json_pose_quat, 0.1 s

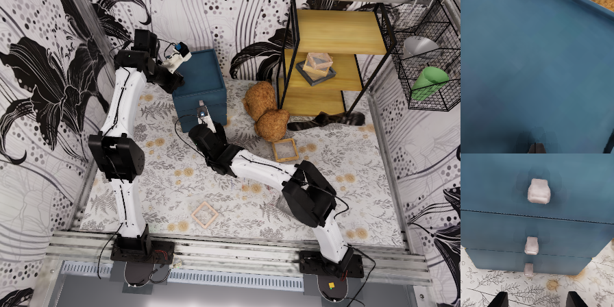R 410 127 148, 87 24 -44, 31 -95 10, 41. L 521 223 238, 45 -42 -79, -66 -75 1, 0. Camera -87 18 922, 45 3 -89, 6 -100 0
{"right": {"position": [0.410, 0.127, 0.148], "rotation": [0.042, -0.834, -0.157, -0.528], "gripper": 0.041}, "left": {"position": [0.521, 0.223, 0.238], "rotation": [0.122, 0.885, -0.334, 0.302], "gripper": 0.000}}

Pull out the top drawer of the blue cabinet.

{"right": {"position": [0.411, 0.132, 0.178], "rotation": [0.068, -0.820, -0.132, -0.552], "gripper": 0.040}, "left": {"position": [0.506, 0.228, 0.213], "rotation": [0.124, 0.893, -0.331, 0.280]}}
